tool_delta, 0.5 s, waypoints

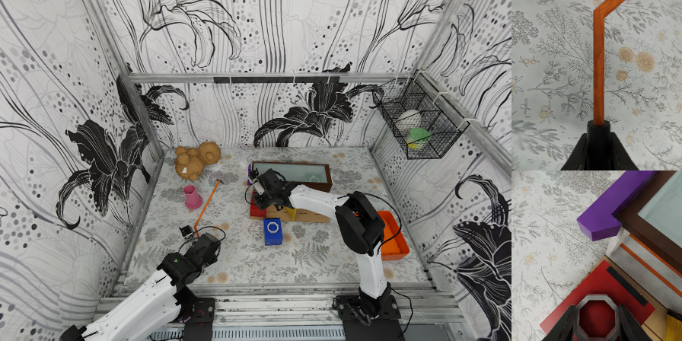R 13 824 536, -38 80 46, 79 2 62, 41. L -187 832 308, -3 84 54, 89 -22 40, 17. Camera 908, 0 77 64, 100 0 0

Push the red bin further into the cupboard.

R490502493500497496518 L500500500500500500483
